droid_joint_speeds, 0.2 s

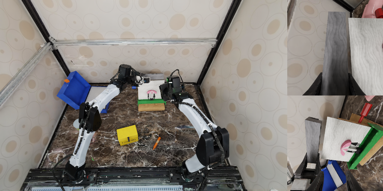R joints 15 88 77 -25 -2 85, 443 -180 265, 77 25 -59, -54 -24 -81, 38. L joints -28 139 132 -16 20 74, 575 -66 254, 61 -71 -36, -53 -2 -85, 39. Camera -127 -55 897, 64 -1 -77, -1 -100 0

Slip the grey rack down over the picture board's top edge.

[0.00, 0.00, 0.00, 0.00, 0.00, 0.00, 0.60, 0.00, -0.02, -0.04, 0.02, 0.01, 0.00, 0.70]
